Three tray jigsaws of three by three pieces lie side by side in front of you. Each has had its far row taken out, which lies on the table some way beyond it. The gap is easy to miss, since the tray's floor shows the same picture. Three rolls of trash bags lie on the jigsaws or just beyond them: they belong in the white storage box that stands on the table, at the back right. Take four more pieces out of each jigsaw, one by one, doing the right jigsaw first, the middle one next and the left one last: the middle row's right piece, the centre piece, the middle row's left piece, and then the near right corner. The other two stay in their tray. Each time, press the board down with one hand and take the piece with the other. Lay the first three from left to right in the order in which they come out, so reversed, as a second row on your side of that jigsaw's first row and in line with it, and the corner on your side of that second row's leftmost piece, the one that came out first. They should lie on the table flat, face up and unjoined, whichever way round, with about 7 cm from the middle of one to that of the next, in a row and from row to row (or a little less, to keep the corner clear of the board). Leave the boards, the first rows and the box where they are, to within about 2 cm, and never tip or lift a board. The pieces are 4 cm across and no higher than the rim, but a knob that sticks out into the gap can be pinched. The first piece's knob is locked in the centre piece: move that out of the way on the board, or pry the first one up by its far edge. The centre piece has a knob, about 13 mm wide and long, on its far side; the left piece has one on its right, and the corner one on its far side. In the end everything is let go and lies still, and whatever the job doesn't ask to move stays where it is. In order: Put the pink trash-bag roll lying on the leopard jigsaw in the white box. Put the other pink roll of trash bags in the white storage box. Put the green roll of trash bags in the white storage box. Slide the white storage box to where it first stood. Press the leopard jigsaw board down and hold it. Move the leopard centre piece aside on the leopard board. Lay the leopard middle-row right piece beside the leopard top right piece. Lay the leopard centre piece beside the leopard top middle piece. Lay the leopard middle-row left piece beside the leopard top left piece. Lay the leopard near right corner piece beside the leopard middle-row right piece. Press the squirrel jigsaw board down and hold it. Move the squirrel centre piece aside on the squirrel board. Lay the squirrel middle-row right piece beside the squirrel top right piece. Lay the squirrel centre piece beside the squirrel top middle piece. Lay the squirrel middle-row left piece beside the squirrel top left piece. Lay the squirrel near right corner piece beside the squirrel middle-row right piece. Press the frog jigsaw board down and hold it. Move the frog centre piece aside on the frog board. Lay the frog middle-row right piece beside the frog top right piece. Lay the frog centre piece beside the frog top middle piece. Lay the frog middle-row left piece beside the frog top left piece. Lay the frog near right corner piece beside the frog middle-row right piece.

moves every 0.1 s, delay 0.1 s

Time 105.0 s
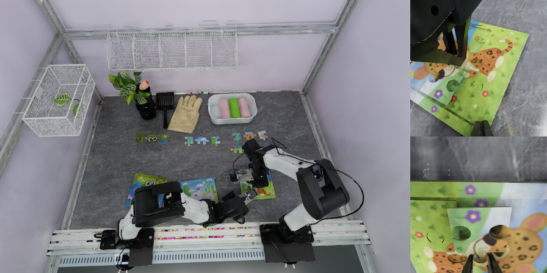C557 R554739342503600496493504600011 L544738326565558550552515416000

R498488507503500502500 L498505497
R498491506503500502500 L498506497
R499495503 L498505497
L498506497
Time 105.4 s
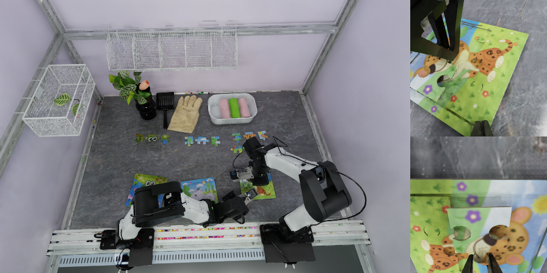C557 R554736344502600499493501600011 L544738326565558550552515416000

L498506497
L498506497
L498506497
R503497505 L498505497
R507494511 L498506497
R514494523 L498506497
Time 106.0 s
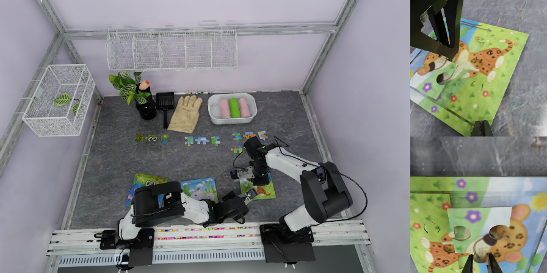C557 R555735345501600499493501600011 L544738326565558550552515416000

R518496532 L498506497
R519501532 L498506497
R520504532497497499500 L498506497
R520505532497496500500 L498506497
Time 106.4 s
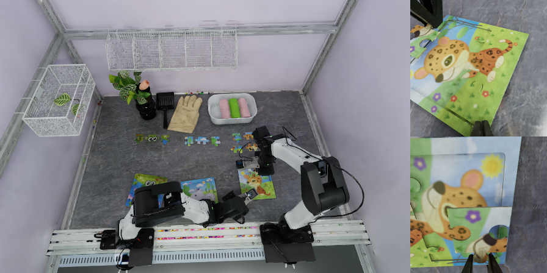C557 R561733355501600501496499600011 L544738326565558550552515416000

R520504531498497500500 L498505497
R520505531498497500500 L498506497
R520505531497497500500 L498506497
R519506530497497500500 L498506497
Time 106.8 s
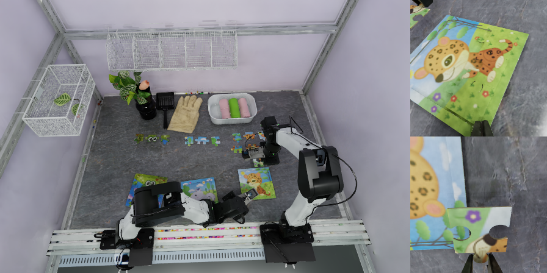C557 R568733367501600502496498600011 L544738326565558550552515416000

R520507530497497500500 L498506497
R520507530497497500500 L498506497
R519507529496497500500 L498506497
R520511530496498500500 L498505497
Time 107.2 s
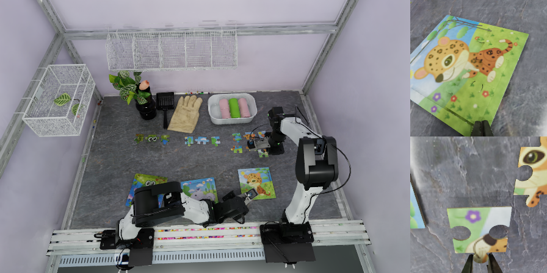C557 R575732379501600502496498600011 L544738326565558550552515416000

R520515528496498500500 L498506497
R514515518496498500500 L498506497
R509518511496498500500 L498506497
R506520506496498500500 L498506497
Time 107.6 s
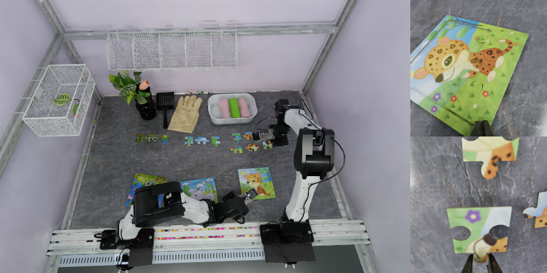C557 R581734389501600502495498600011 L544738326565558550552515416000

R503521504496499500500 L498506497
R502521502497500500500 L498506497
R500516501 L498506497
R500512502 L498506497
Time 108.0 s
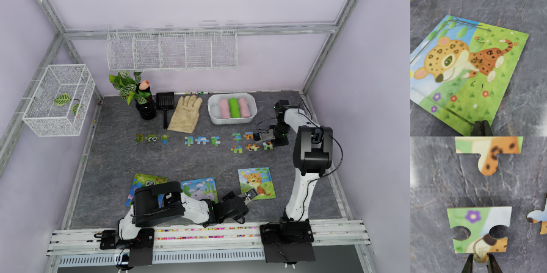C557 R582737390501600500494500600011 L544738326565558550552515416000

R500507500498499500513 L498506497
R500503499498499500513 L498506497
R499497499498500500509 L498506497
R499491499 L498506497
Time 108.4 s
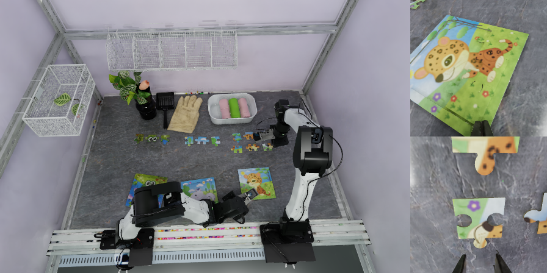C557 R582737391501600501494500600023 L544738326565558550552515416000

R498486496498508501500 L498506497
R497483492499516501500 L498506497
R493487482499524502500 L498506497
R490489475500528502500 L498506497
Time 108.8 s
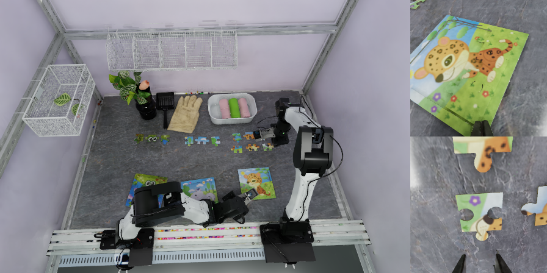C557 R582734390501600499501501600023 L544738326565558550552515416000

R486495468500529502500 L498506497
R485499468500530502500 L498506497
R483501471501530502500 L498506497
R482501474502531502500 L498506497
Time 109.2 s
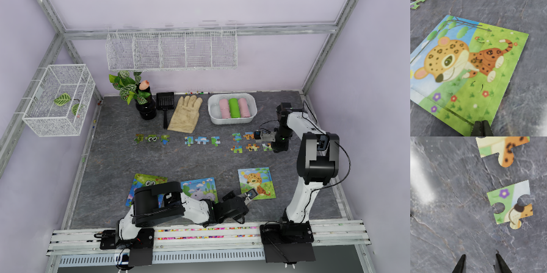C557 R580731379500600498527502596023 L544738326565558550552515416000

R483501475503531502500 L498506497
R484501475503531502500 L498506497
R484502475503531502500 L498506497
R484502475503531501500 L498506497
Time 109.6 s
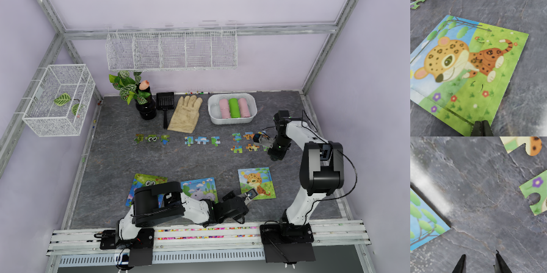C557 R577731369499600499553501585023 L544738326565558550552515416000

R483502475503531501500 L498506497
R484502475503531502500 L498506497
R485502474503532502500 L498506497
R486502474503532502500 L498506497
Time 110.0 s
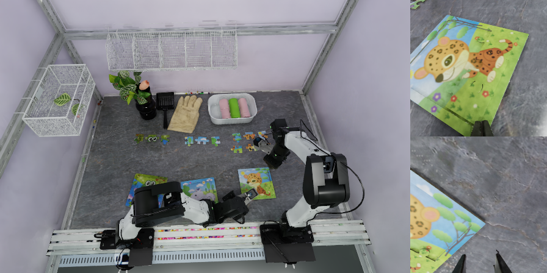C557 R573731359499600501574501567023 L544738326565558550552515416000

R485503474502532502500 L498506497
R485503475502531501500 L498506497
R489503484502524501500 L498506497
R491504485502524501500 L498506497
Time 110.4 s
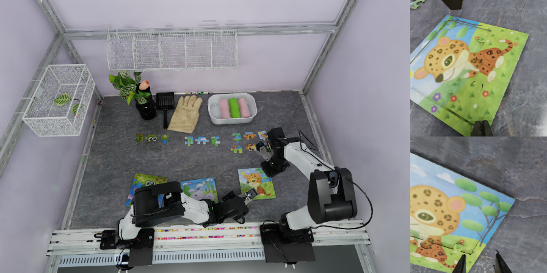C557 R569730350498600502589501545023 L544738326565558550552515416000

R493505486502525501500 L498506497
R494505488501520500500 L498506497
R495508492501522500500 L498506497
R496511496501523500500 L498506497
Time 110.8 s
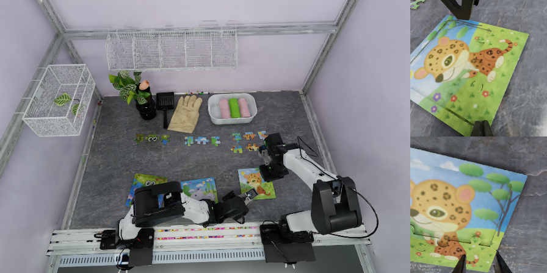C557 R567731345498600504597501526023 L544738326565558550552515416000

R498512496501520500500 L498506497
R499511499502514499500 L498505497
R499510503503508499500 L498506497
R499511503503504499500 L498506497
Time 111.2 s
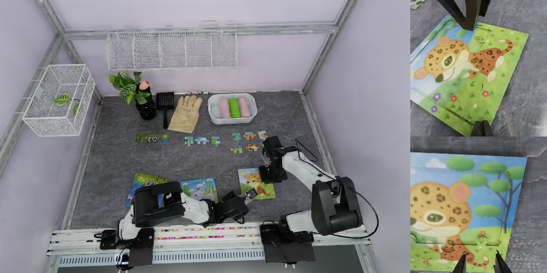C557 R566733343498600503600502510023 L544738326565558550552515416000

R499510503503503499500 L498506497
R499511503502502499500 L498506497
R499511503 L498506497
R500510503 L498506497
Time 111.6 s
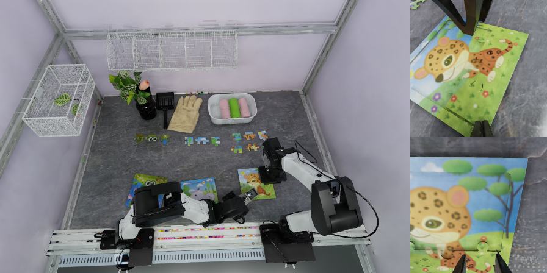C557 R566735343497600504600502507023 L544738326565558550552515416000

R500509501 L498506497
R500508500 L498505497
R500508500 L498505497
R500508500 L498506497
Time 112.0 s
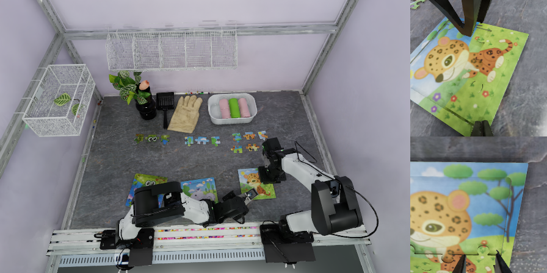C557 R566735344497600505600502507023 L544738326565558550552515416000

R500508500 L498506497
R500506499 L498506497
R501503500 L498506497
L498506497
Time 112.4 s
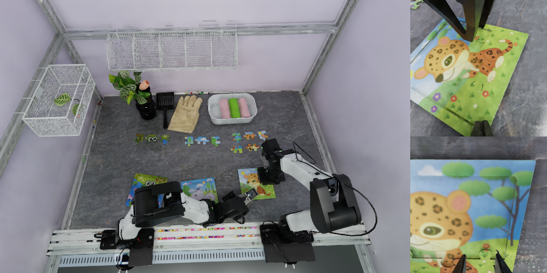C557 R565737343497600505600502507023 L544738326565558550552515416000

L498506497
L498506497
L498506497
L498506497
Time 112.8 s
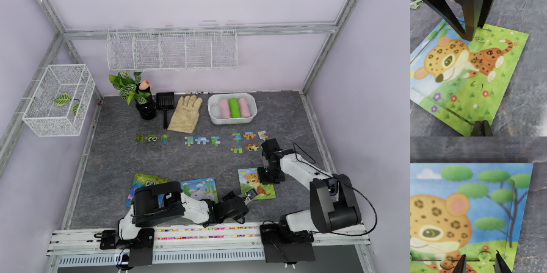C557 R566737344498600505600502507023 L544738326565558550552515416000

L498506497
R502500500 L498506497
R504500501 L498506497
R504503499498500499500 L498506497
R504506497496499499500 L498506497
R503507496496499499500 L498506497
R503506497496499499500 L498506497
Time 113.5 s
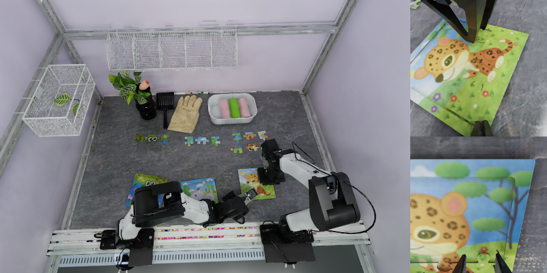C557 R566738343499600503600501507023 L544738326565558550552515416000

R502503498 L498506497
R502502499 L498506497
R502502499498499500500 L498506497
R502504498497499499500 L498506497
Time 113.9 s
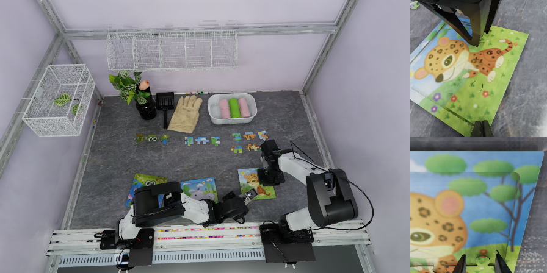C557 R566740342500600500600500507023 L544738326565558550552515416000

R502505497497499499500 L498506497
R502504498497499500500 L498506497
R502503498 L498506497
R502503498 L498506497
